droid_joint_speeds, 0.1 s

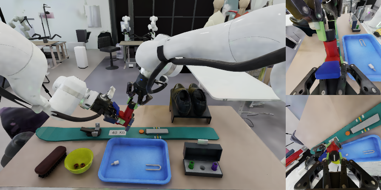R joints 31 20 4 -94 24 126 59, 552 57 190, -1 43 -90, -55 -76 -35, 34. L joints -25 13 12 -122 -74 124 127, 547 108 108, 4 -81 -59, -100 -5 0, 45. Camera -99 1 590, 88 1 -47, 1 -100 0

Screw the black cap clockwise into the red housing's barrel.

[0.18, 0.03, -0.20, 0.06, 0.04, -0.08, 1.75, 1.00, 0.00, 0.00, 0.00, 0.00, 0.00, 0.00, 0.00, 0.94]
